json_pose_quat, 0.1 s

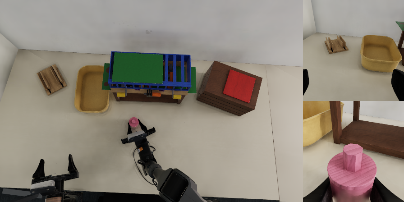R 359 57 30, 87 39 -29, 40 -92 -1, 43. L 174 332 189, 95 21 -22, 21 -98 2, 99. Camera 195 -3 1002, 28 -2 -96, 5 -100 3
{"right": {"position": [0.359, 0.057, 0.030], "rotation": [0.127, -0.788, -0.162, -0.580], "gripper": 0.043}, "left": {"position": [0.174, 0.332, 0.189], "rotation": [0.061, -0.775, -0.089, -0.623], "gripper": 0.099}}

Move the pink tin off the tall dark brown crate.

{"right": {"rotation": [0.127, -0.787, -0.162, -0.581], "gripper": 0.070}}
